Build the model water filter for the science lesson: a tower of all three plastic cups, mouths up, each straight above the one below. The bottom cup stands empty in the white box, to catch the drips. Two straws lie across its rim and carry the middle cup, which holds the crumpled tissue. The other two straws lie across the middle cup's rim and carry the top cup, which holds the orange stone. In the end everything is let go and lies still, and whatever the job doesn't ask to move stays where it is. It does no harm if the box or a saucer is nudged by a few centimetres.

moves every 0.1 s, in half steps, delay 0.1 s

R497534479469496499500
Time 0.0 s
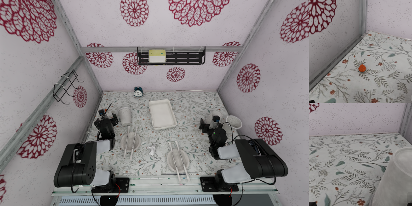C551 R594679361512518598599499488091 L412672364455524586589501546092

R495570459437492495500
R495514450436486494491
R496458451440482494491
R512430444441480496486
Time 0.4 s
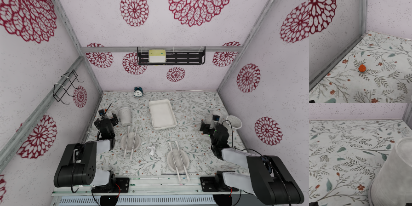C551 R594677357509533594600496491085 L412672364455524586589501546092

R526436436434478494490
R545476423419480495486
R548504417411478498491
R546512412409476501486
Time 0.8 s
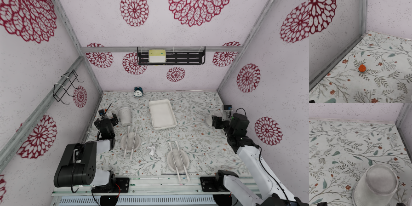C551 R602657353508550586600491496068 L412672364455524586589501546092

R544504412412476504490
R544484421423476504487
R545468429434478503491
R547476453445482500488
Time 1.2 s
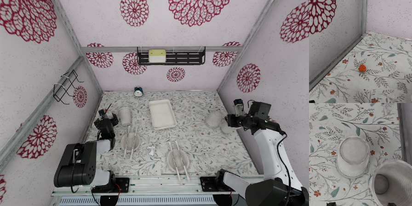C551 R616651346505577563599490504051 L412672364455524586589501546092

R552484475455486496493
R527522488466488498495
R510550493473490499500
R495552489483492501500
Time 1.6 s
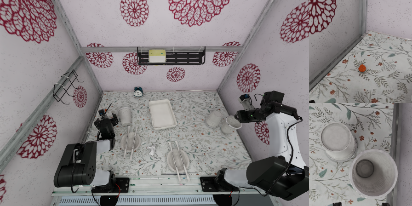C551 R624648346505587550599489510042 L412672364455524586589501546092

R495544494487496501500
R497526499494498501500
R499514503
R498510501
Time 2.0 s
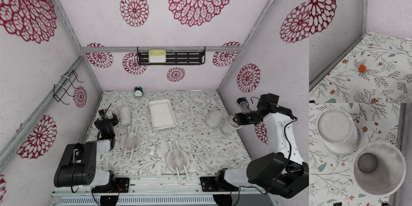C551 R624654344503590543599491512041 L412672364455524586589501546092

R497508499
R497508499
R497508499
R497508499
R496508500
R497508499
R497508499
R497508499
R497508499
R497508499
R497508499
R497506499
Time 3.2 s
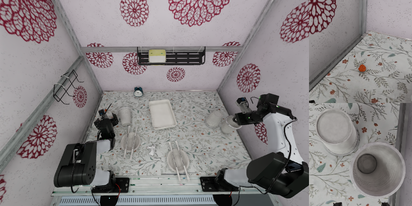C551 R625654345503590544599490512041 L412672364455524586589501546092

R497504499
R496502500
R497502497
R497502499
hold
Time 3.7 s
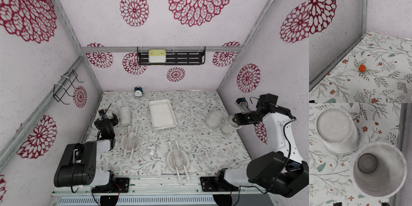C551 R624655345503590543599491513041 L412672364455524586589501546092

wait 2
R503506521507500497500
R509514540515500493500
R502546549513500494500
R499568553509500496500
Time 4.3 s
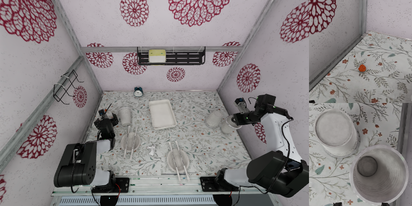C551 R624658347504589545598489514041 L412672364455524586589501546092

R495582548504502498500
R497580543
R502562534506504499500
R502548530506504499500
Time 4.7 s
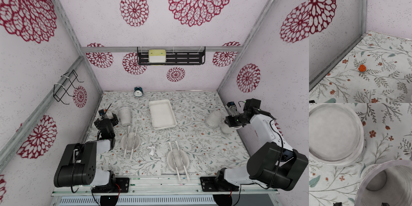C551 R622673352502591542598490517041 L412672364455524586589501546092

R504528524506504499500
R502518519504504500500
R501506513504504500500
R502500510503506501500
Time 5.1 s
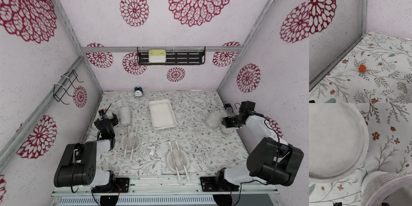C551 R622679354502590543598489517041 L412672364455524586589501546092

R502500505503504501495
R502500504501504502495
R502500504501504502492
R501500502501504502492
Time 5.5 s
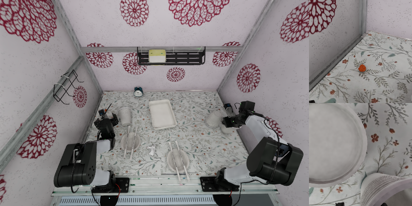C551 R622679354503590544598489517037 L412672364455524586589501546092

R501500502501504502492
R501498502501504502492
R502498504501504502492
R502498504501504502492
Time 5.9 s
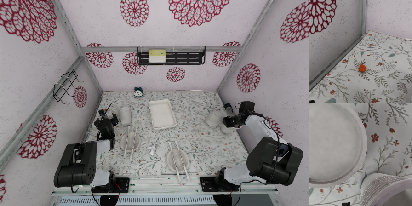C551 R622679354503590543598489517024 L412672364455524586589501546092

R501498502501504502492
R501498502503504501492
R502498504503504501493
R501498502503504501494
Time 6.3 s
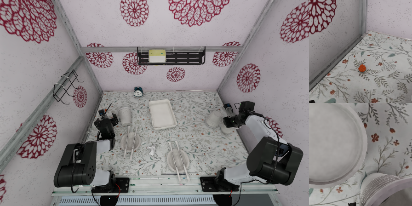C551 R622679354503590543598489517014 L412672364455524586589501546092

R501496502501504502495
R501496502501504502495
R501496502501504502495
R493474484495504504506
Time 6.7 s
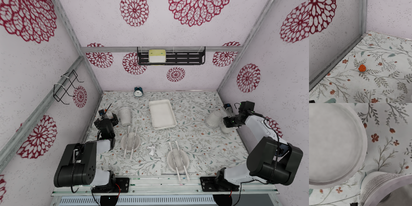C551 R622679355503590543598489517011 L412672364455524586589501546092

R484454463490504507500
R466410454492498506500
R452370451500492504500
R417356447507484501500
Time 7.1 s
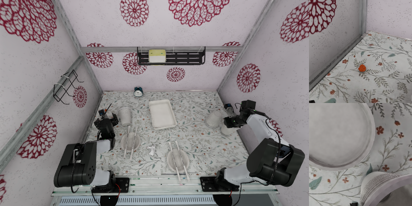C551 R620674351501592539598492517011 L412672364455524586589501546092

R388368436508478503500
R358400441505470502500
R353422454503466501500
R343448491504462500500
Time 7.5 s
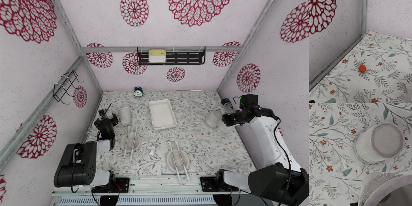C551 R601655345495589545594489532011 L412672364455524586589501546092

R340466519505460502500
R337486538505460502500
R341500551503462501500
R342508559503460503500
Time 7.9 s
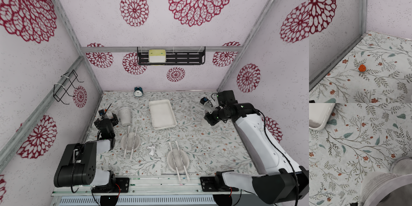C551 R573652347483590541581489558011 L412672364455524586589501546092

R340504565506458504500
R341502566507458506500
R339502565507456506500
R341506560504456505500
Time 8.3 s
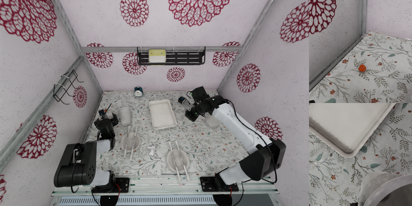C551 R546657355474591533564490576011 L412672364455524586589501546092

R343510555502454504500
R347510559505458506500
R355510562509460509500
R390532553508472508500
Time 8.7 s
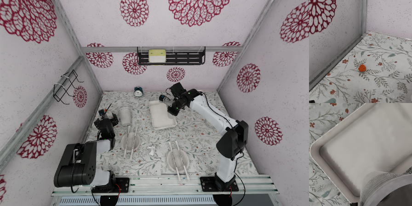C551 R520662367466590528545490588011 L412672364455524586589501546092

R421554544504480505500
R460568524500488500500
R478568519498494501500
R488546512500496500500
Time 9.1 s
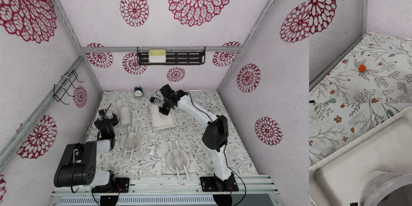C551 R509671372465590524537490592011 L412672364455524586589501546092

R492534508498498501500
R492520506
R494512505
R495508502
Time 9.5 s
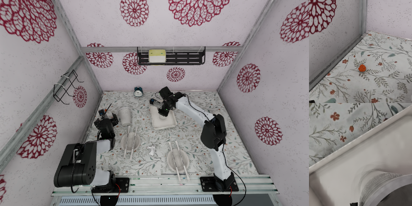C551 R508677373465591523537490593011 L412672364455524586589501546092

R495506502
R496506502
R496506502
R496506502
R496506502
R496506502
R496506502
R496506502
R496506502
R496506502
R498504501
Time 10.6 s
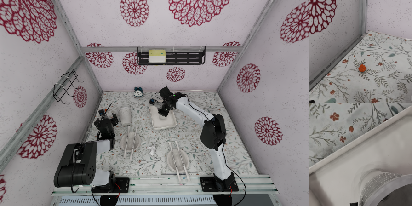C551 R508678373465591523536490593011 L412672364455524586589501546092

R498502501
hold
hold
hold
R500502500500500500525
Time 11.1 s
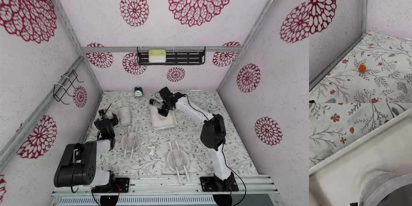C551 R508678373464591523536490593011 L412672364455524586589501546092

R499502498500500500525
R499502498500500500515
hold
hold
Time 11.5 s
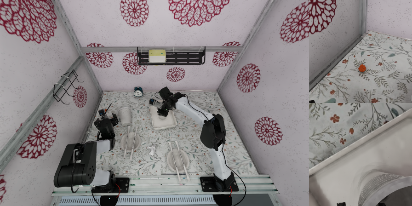C551 R508678374464590523536490593034 L412672364455524586589501546092

hold
R514472496500504500500
R526442495501506502500
R535414480505522506500
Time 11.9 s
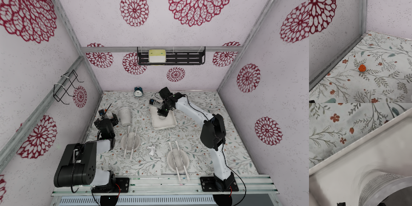C551 R508679373465591523536491593034 L412672364455524586589501546092

R538384468514536511500
R551394418516556517500
R554418380520570520500
R552454347515578519500
